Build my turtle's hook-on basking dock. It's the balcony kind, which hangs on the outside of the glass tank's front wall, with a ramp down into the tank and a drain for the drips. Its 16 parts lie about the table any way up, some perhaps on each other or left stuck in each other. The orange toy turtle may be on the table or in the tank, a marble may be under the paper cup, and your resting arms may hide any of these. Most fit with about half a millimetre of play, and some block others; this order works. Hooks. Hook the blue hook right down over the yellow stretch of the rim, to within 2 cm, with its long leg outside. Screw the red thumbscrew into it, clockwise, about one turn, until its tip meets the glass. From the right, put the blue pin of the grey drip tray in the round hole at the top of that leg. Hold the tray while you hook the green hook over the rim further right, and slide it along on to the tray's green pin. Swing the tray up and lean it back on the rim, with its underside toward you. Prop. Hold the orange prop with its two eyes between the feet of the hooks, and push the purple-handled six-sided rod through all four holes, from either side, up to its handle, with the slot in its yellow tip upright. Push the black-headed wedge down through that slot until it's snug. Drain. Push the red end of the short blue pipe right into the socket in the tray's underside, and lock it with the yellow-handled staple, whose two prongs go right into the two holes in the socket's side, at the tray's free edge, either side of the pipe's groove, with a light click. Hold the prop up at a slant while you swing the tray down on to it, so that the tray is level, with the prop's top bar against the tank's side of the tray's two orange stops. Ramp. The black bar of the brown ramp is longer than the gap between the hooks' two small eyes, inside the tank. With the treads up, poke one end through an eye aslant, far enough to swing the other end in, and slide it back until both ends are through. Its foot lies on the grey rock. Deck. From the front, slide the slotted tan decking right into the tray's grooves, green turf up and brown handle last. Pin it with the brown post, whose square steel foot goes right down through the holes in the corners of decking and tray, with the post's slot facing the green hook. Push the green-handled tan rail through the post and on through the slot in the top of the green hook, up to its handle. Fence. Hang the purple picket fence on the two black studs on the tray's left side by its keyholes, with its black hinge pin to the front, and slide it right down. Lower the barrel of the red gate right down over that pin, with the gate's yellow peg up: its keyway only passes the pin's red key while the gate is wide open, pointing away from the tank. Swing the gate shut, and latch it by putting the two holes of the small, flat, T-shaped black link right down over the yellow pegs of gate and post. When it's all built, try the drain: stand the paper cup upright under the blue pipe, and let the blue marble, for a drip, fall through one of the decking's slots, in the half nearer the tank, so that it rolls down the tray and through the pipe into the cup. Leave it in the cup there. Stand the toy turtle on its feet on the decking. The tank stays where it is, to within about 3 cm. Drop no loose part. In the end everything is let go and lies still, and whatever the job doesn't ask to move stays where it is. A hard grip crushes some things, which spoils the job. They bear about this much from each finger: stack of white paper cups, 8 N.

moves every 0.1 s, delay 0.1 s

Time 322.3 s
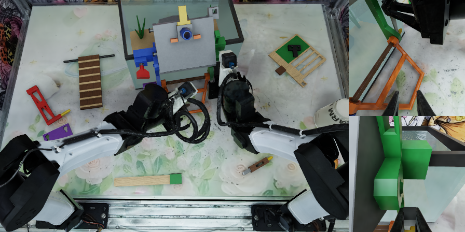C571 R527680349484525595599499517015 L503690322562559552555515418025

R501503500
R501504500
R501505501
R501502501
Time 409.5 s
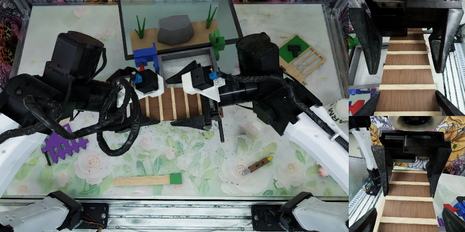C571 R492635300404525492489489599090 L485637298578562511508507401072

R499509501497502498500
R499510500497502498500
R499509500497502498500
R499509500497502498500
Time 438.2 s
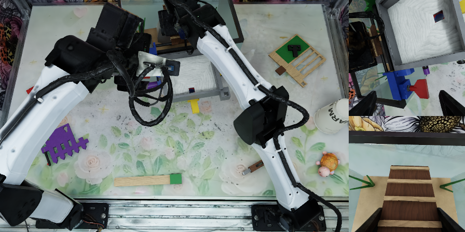C571 R499671384489572568598498518072 L479652332535583544486551415087

R495501500
R495500500
R495500500
R495500500
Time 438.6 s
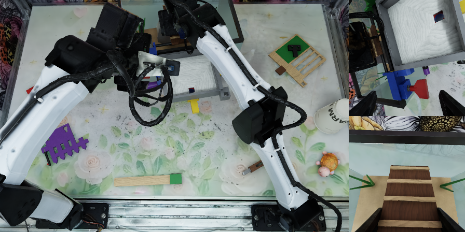C571 R499672384489573568598498518072 L479652332535583544486551415087

R496500500
R496500500
R496500500
R496500500
hold
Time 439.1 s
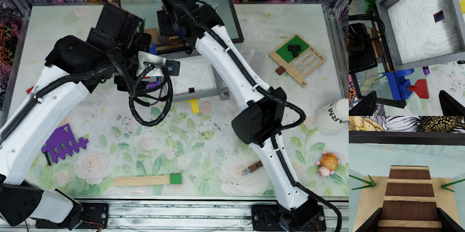C571 R497671383489572569598498518072 L479652332535583544486551415087

R503502501
R504502501
R504502501
R503502500
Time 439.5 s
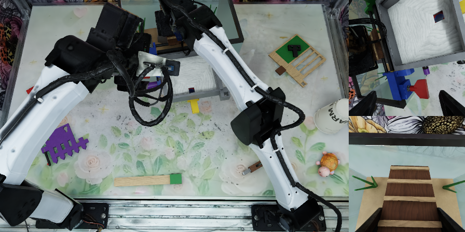C571 R496671383489571569598498518072 L479652332535583544486551415087

R502502499
R501502499
R501502499
R501502499
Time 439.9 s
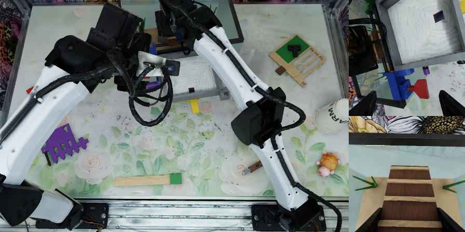C571 R496671383489571569598498518072 L479652332535583544486551415087

R501502499
R501502499498499500514
R501502499
hold
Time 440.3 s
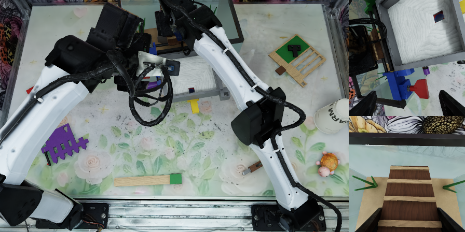C571 R497672383489571569598498518084 L479652332535583544486551415087

R500499499499499500490
R499496498499499500489
R497495498500499501494
R498498498
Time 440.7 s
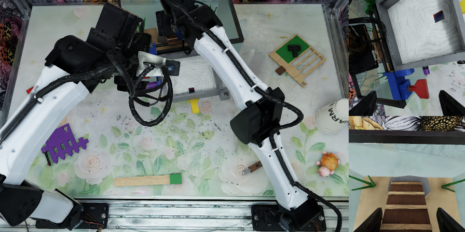C571 R497671384489571569598498518074 L479652332535583544486551415087

R498503497
R498501497
R498498498500499500516
R499497499500499501516
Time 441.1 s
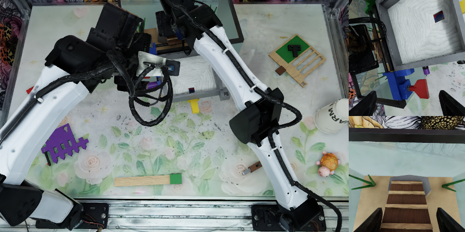C571 R497672383489573568598498518081 L479652332535583544486551415087

R499497500500499500509
R500497500
R499496500
hold
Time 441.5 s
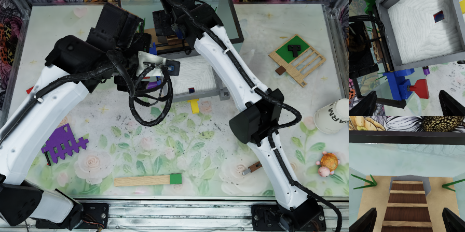C571 R497670383488572568598499518090 L479652332535583544486551415087

R501501496
R502496492
R503484487
R504459483503501502500
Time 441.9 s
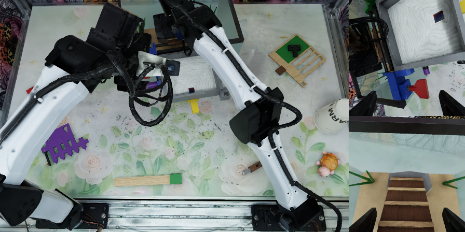C571 R498674382490575566598497519090 L479652332535583544486551415087

R505448478503501502500
R504441475504501502500
R503446481505501503500
R505459486504501502500
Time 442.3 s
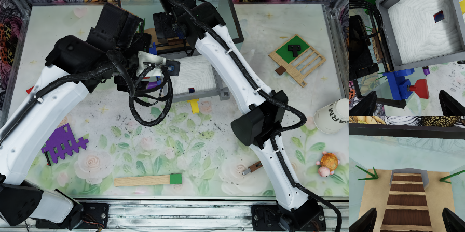C571 R497665377488574566598497520090 L479652332535583544486551415087

R507473491503502501500
R507480494502502501500
R505479496503502501500
R505479496503502502500
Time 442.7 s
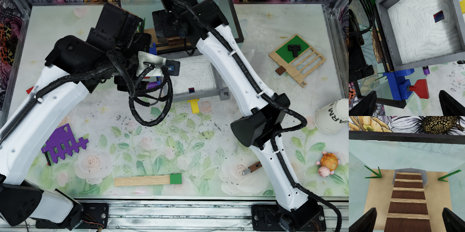C571 R498663376489575565598497520090 L479652332535583544486551415087

R504479497504502502500
R503481499504502502500
R501488500503501501500
R499499502
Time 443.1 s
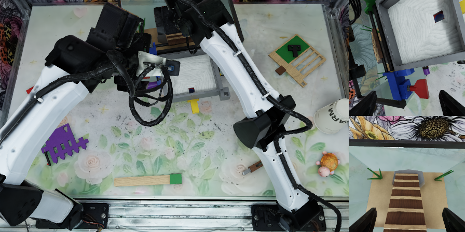C571 R499656374488572568598498518090 L479652332535583544486551415087

R497508503
R497509502
R497509502
R497509502
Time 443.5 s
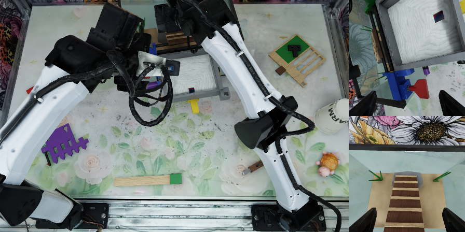C571 R499655375488571569598498518090 L479652332535583544486551415087

R498509502
R499506501
R499504501
R499505501
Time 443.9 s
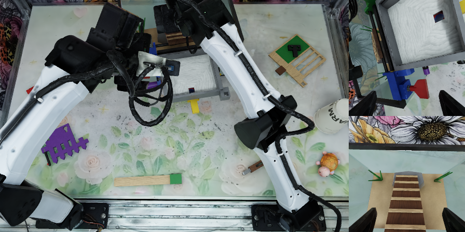C571 R499656375488572569598498518090 L479652332535583544486551415087

R500505500
R500505500
R500504500
hold
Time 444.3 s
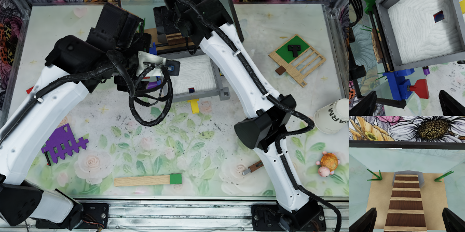C571 R499659375489573568598498518090 L479652332535583544486551415087

R500496500
R500497500
hold
R500503499
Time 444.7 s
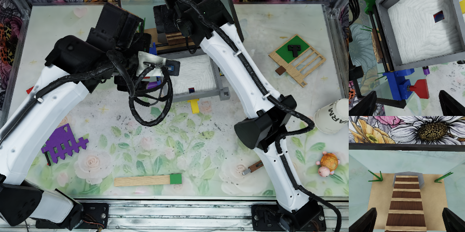C571 R499657375488571569598498518090 L479652332535583544486551415087

R500503499
R500503499
R500502499
hold
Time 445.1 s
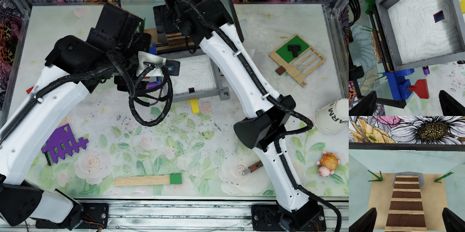C571 R499658375489572568598498518090 L479652332535583544486551415087

hold
hold
hold
hold
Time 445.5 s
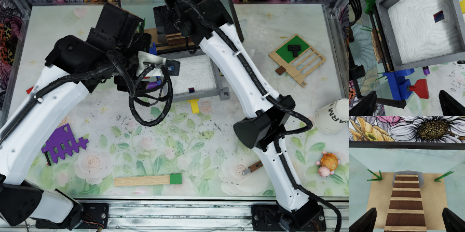C571 R499658375489572568598498518090 L479652332535583544486551415087

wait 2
R514506500498501499493
R528512500496502497493
R539512500495503497495
R544493505500503500492
R549491505500503500492
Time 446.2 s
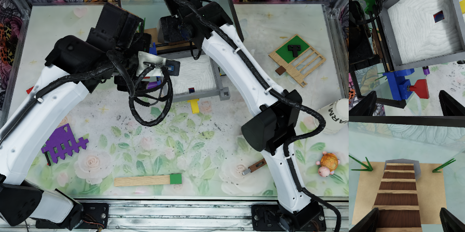C571 R507667374495579561598494516080 L479652332535583544486551415087

R546496503499502499500
R552501499496503498492
R552505496494502497492
R550510493493501496500
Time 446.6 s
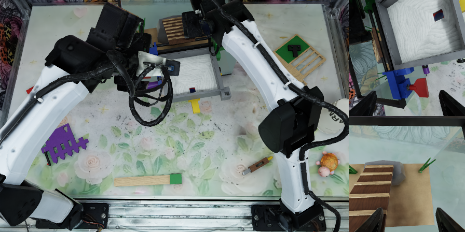C571 R516667377493577563599496515068 L479652332535583544486551415087

R562518491489503494492
R576525490486506492492
R570527487485507491500
R571534482482507489500
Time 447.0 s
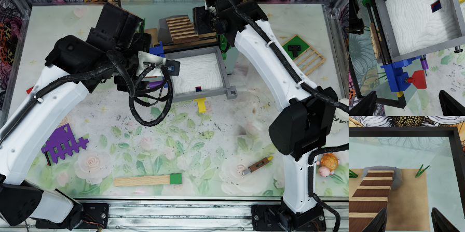C571 R525665380492575566599498513061 L479652332535583544486551415087

R500500500500500500500
R500500500500500500500
R495501502
R501502502
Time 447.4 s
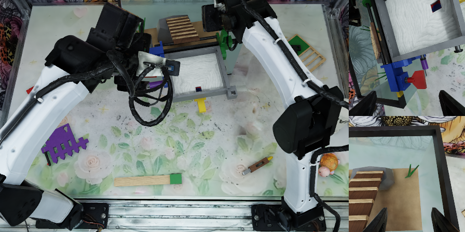C571 R526666380492576565599498514060 L479652332535583544486551415087

R503501501
R503501501
R502493503
R501486506
R510472504503500504486
